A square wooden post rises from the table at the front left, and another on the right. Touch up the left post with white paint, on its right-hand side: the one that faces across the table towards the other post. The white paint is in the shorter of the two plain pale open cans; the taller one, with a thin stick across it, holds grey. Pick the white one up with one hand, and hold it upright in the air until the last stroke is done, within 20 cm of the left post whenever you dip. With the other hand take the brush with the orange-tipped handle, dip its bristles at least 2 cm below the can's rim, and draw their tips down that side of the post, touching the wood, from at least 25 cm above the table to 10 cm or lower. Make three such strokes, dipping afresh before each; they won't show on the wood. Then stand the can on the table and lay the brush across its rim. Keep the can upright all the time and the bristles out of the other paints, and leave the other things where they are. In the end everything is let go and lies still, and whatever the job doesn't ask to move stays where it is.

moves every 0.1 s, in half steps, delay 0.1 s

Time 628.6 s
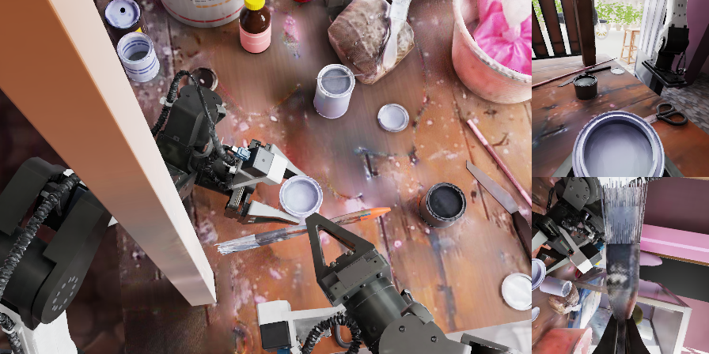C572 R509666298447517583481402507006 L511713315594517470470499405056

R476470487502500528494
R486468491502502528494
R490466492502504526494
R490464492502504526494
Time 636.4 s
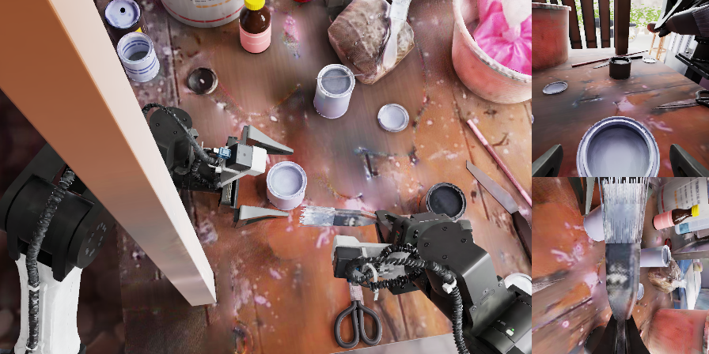C572 R535707310460563567511431571006 L506726326599514493492502400093

R518518525450520505494 L496522507493494506500
R508516525450522507494 L472504504497492505500
R503518524450524507494 L449494504497488505500
R498520517454522505494 L425484503497484507500
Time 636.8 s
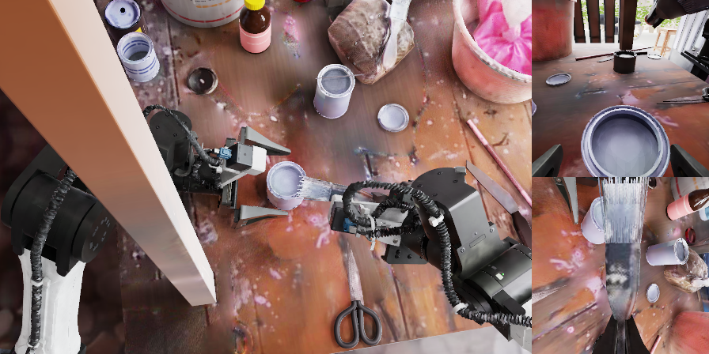C572 R533707316460574555520449584006 L505729327599516496496499400093

R498520511458522504494 L417466507504484507500
R499520506461520501494 L417454507508488506500
R496520507463520500494 L418460501506490507500
R487520507463520500494 L417468488501492506500
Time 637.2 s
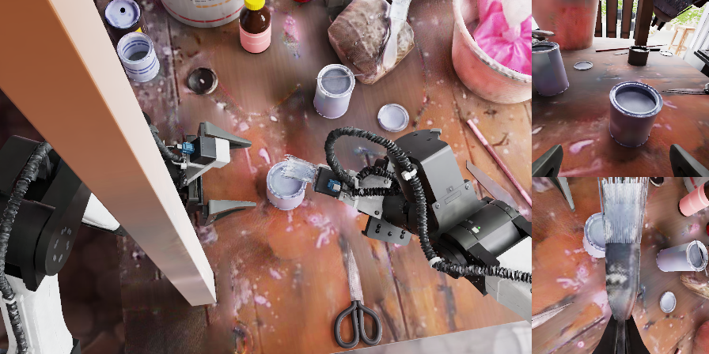C572 R528708320459580544528465589006 L491726330597520509510499400093

R485520506463520498494 L419474480497496505500
R470524503459522499494 L427472476497500505500
R459524499459520499494 L439472475499502502500
R472526494465518498494 L461474474498506500500
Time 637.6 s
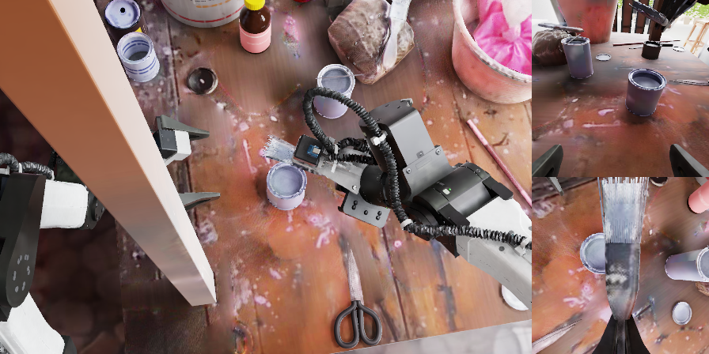C572 R520708324458584535536480591006 L477724332595526519519499402093

R487536489466516494494 L482476477501508496500
R499542488469514489494 L498474482503510495500
R504542491473512488494 L501470487504510493500
R513544487476508487494 L502468489506510492500
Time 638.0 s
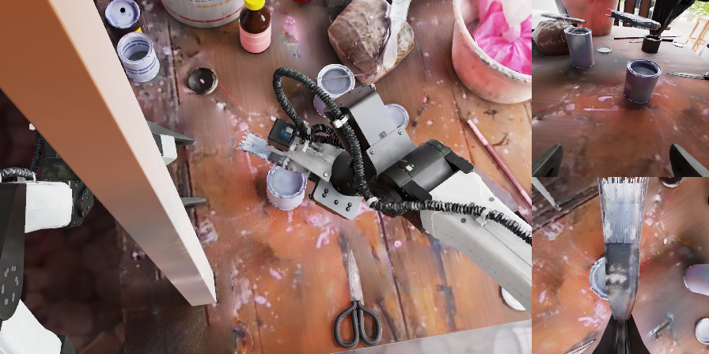C572 R512711325457587526541493591006 L473725330594529519520497402093

R525542486480508486494 L503464493506510492500
R528538487484506485494 L503464495508508492500
R528536489486504485494 L503462497508508492500
R528536489486504485494 L503466497508506492500
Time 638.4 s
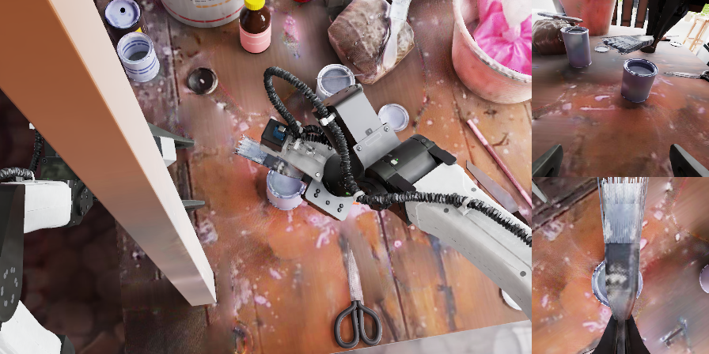C572 R511716324459589522543498590006 L473724329594528517519497402093

R528528489488504484494 L502478500505504495500
R528528489488504484494 L501492498
R528528489488502484494
R529528491489502486494
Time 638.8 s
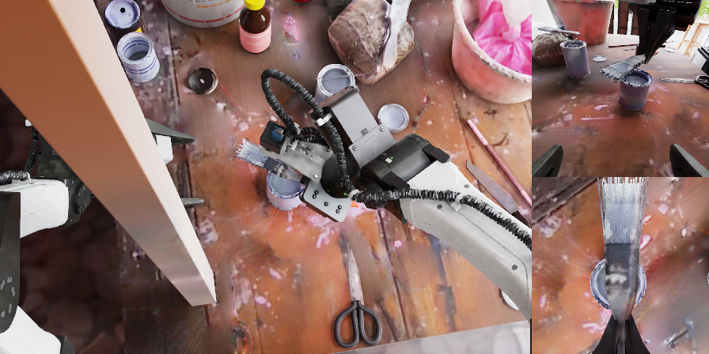C572 R511718324460590520543499590006 L473720329596525516516500401093

R531526491491502486494
R531520491491502486494
R531518491493502487494
R531518491491502488494
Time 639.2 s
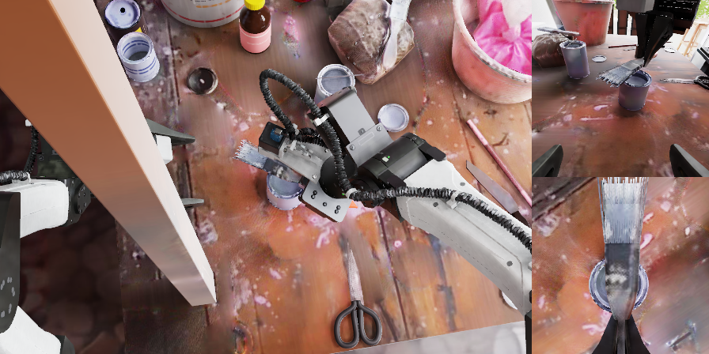C572 R511719324461590519543500590006 L473720329596524516516499401093

R531518491493502487494
R529516491493502487494
R523514495495502489494
R518510498498502490494
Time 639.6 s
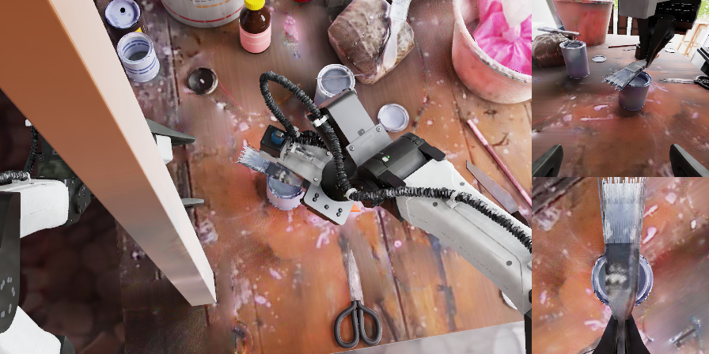C572 R513720322463591516543502590006 L473720329596524516516499401093

R513506503501502494494
R510500506
R504498507
R503498505
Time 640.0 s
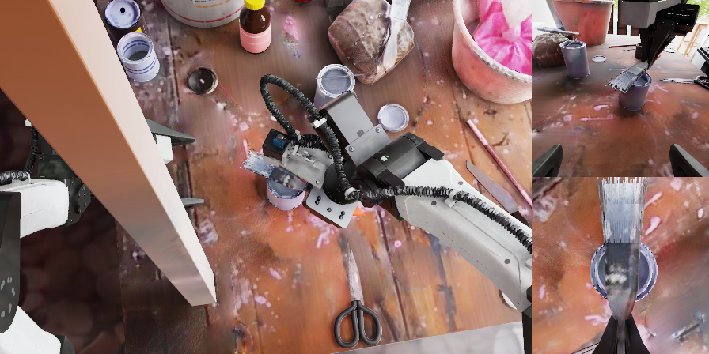C572 R514722321466593515544502590006 L473720329596524516516499401093

R501498504
hold
hold
hold
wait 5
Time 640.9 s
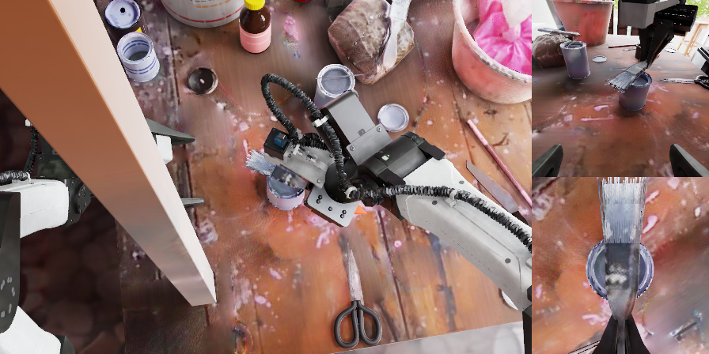C572 R515722322466593515544501590006 L473720329596524516517500401093

R500502500500500500494
R500506500
R502514500498500499494
R503520497495500497494
R503522497
R503520497
R501516498
R501512498
R501512498498500499530
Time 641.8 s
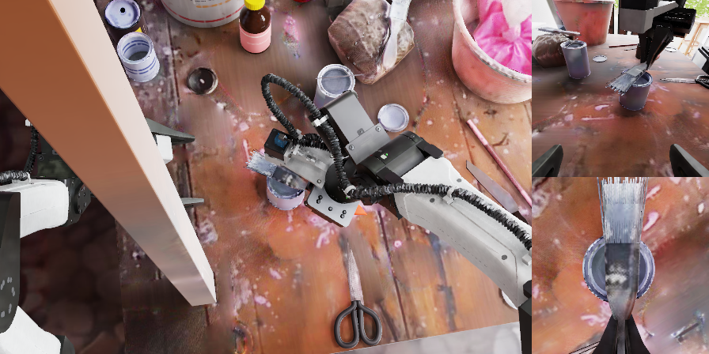C572 R515723322467593514544502590006 L473720329596525516517500401093

R501512498498500499530
R501508498498500499522
R501506498
R501504498
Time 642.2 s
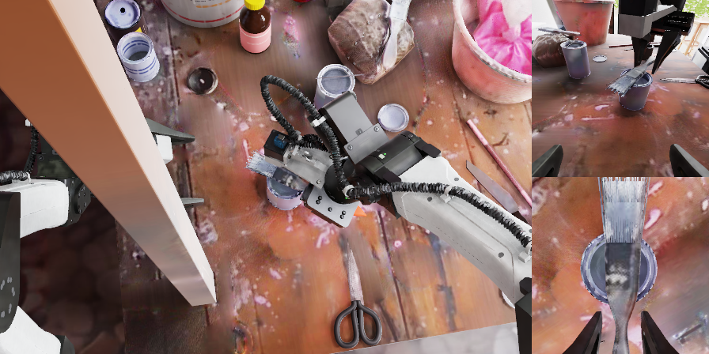C572 R515724322468594514544502590035 L473720329596525516517500401093

hold
R500486500503500503500
R499470502507500504500
R497438503515500511500
R495408505522498515500
R495378505529498520500
R497362503532500523500
R500380498527500520500
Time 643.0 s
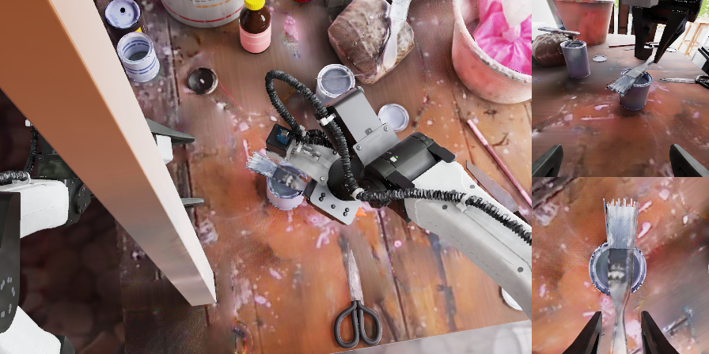C572 R515715323463591520544498590035 L473720329596525516517500401093

R501402496523500517500
R501436496515500511500
R501458496510500508500
R501468496508500506500
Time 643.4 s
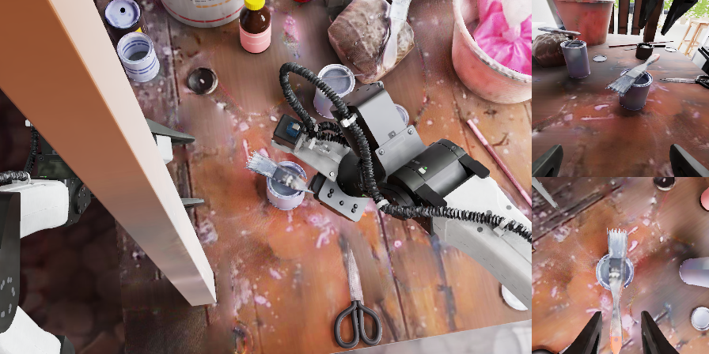C572 R514705323457586528544493590035 L473720329596525516517500401093

R501468496508500506500
R501468496508500506500
R501468498508500506500
R501472498507500504500
R500482498
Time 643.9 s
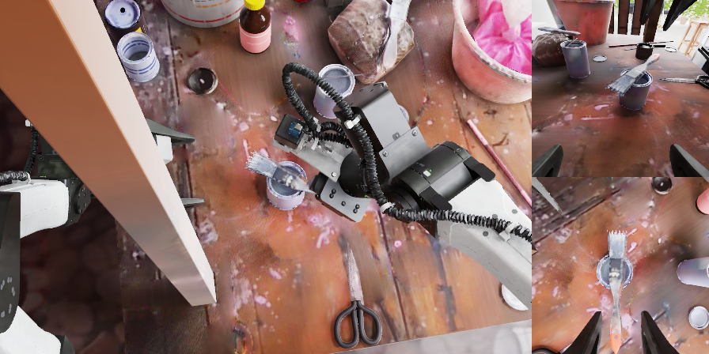C572 R515702323456585529544492589035 L473720329596525516517500401093

R500494500
hold
hold
hold
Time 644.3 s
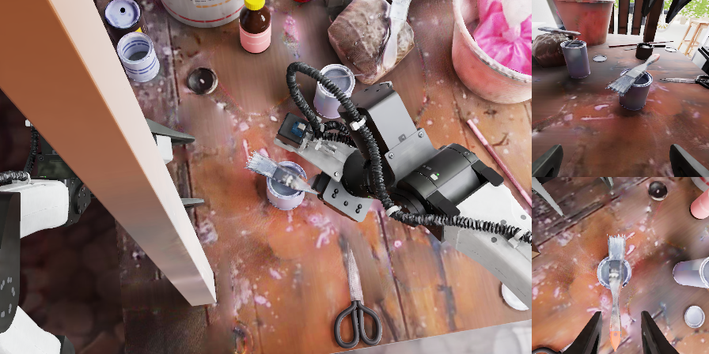C572 R515700322455584531544491589035 L473720329596525516517500401093

hold
hold
hold
hold
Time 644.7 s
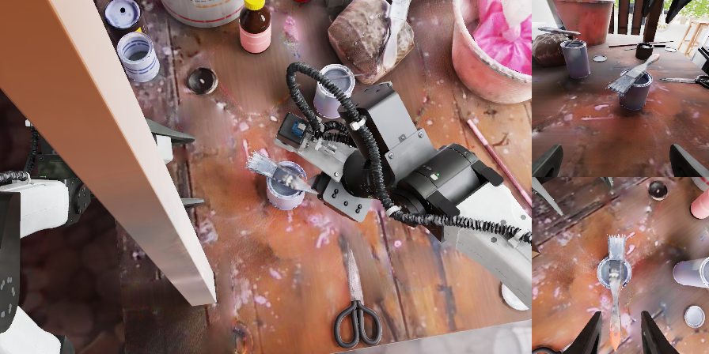C572 R515701322455584531544491589035 L473720329596525516517500401093

hold
hold
hold
hold
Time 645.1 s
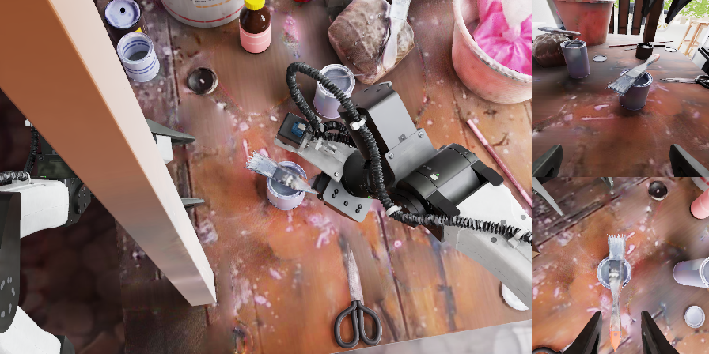C572 R515701322455584531544491589035 L473720329596525516517500401093

hold
hold
hold
hold
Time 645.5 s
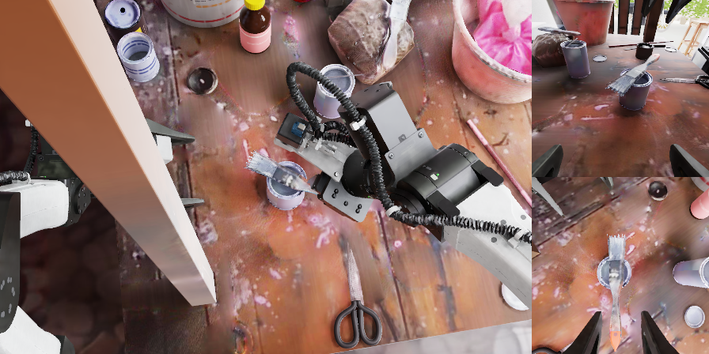C572 R515701322455584531544491589035 L473720329596525516517500401093

done
